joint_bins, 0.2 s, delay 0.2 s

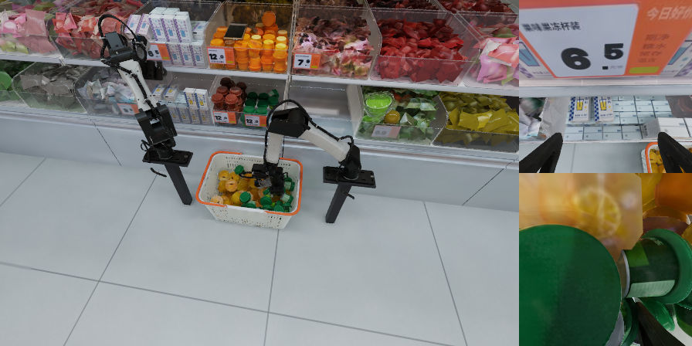R joints 86 150 65 -15 10 -6, 51 -115 157, 17 -18 -97, 99 7 16, 56. L joints 41 40 65 -67 34 26, 192 442 686, 83 -2 -55, -2 -100 1, 94. Camera -677 -130 1198, 62 10 -78, 15 -99 -1

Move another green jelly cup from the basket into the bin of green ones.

131 112 124 113 133 132 145 128 128 128 128 128 128 255
